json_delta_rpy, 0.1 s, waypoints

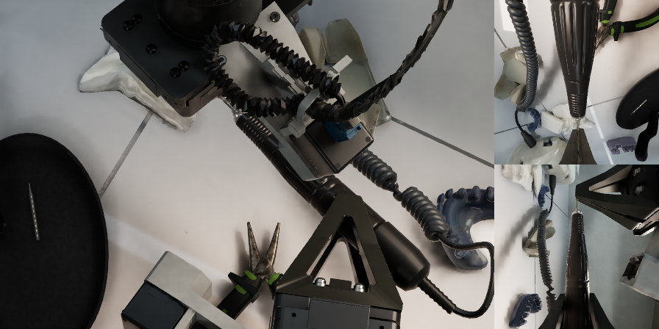R 205 -24 104, 94 33 -10, 9 2 100, 23. L 250 88 106, -2 0 -100, -94 33 2, 1. Camera -24 -77 753, 34 17 -93, 47 -88 1

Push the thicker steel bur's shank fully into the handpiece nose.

{"right": {"position": {"x": -1.3, "y": 5.9, "z": 3.4}, "rotation": {"roll": 1.7, "pitch": 0.0, "yaw": 1.4}, "grip": 0.00}, "left": {"position": {"x": -2.7, "y": -19.9, "z": 3.7}, "rotation": {"roll": 0.1, "pitch": -0.9, "yaw": -0.3}, "grip": 0.00}}
